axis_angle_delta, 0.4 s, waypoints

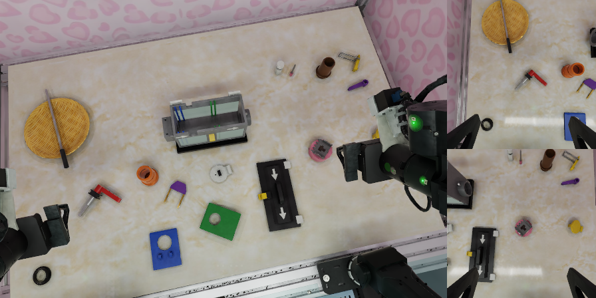R 251 -296 239, 50 -1 -86, 0 -100 0, 94. L 252 322 238, 51 0 -86, -1 -100 0, 94. Camera 156 3 767, 27 -6 -96, -21 -98 0

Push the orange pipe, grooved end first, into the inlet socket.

right position: 0.0 0.0 0.0; gripper: 9.0
left position: 0.0 0.0 0.1; rotation: 0.00 -0.97 0.24 0.3
